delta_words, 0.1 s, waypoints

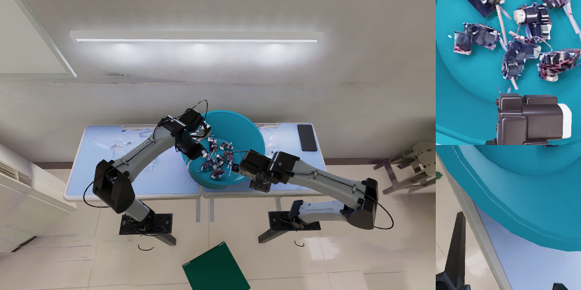R 176 828 318, -3 95 30, 26 -28 92, 59. L -73 827 416, 23 97 10, 76 -12 -65, 25. Camera 991, 2 87 49, 100 -2 0

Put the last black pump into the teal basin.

R right 8 down 4 away 17 tipaway 5 ccw 18 tipright 1 open 1 L right 57 up 1 away 2 tipaway 1 ccw 1 close 25
